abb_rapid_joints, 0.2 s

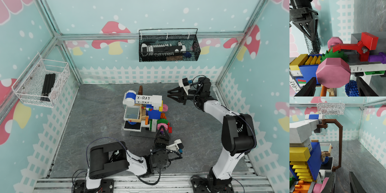R joints 5 105 71 17 -77 -16, 414 -99 263, 12 99 -6, 99 -12 0, 25. L joints -79 109 44 65 -72 94, 235 -45 167, 99 -11 -1, 0 9 -100, 71. Camera -121 48 892, 63 -1 -77, -1 -100 0
T_ROB_R: MoveAbsJ [5.4,104.9,71.5,17.3,-77.5,-16.0], vmax, fine, tool0;
T_ROB_R: g_MoveTo 24.8;
T_ROB_L: MoveAbsJ [-79.0,109.3,43.8,64.7,-72.1,94.0], vmax, fine, tool0;
T_ROB_L: g_MoveTo 71.1;

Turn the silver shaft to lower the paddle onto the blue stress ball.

T_ROB_R: g_MoveTo 24.1;
T_ROB_L: MoveAbsJ [-77.2,109.9,45.6,65.0,-69.0,95.6], vmax, fine, tool0;
T_ROB_L: g_MoveTo 71.7;
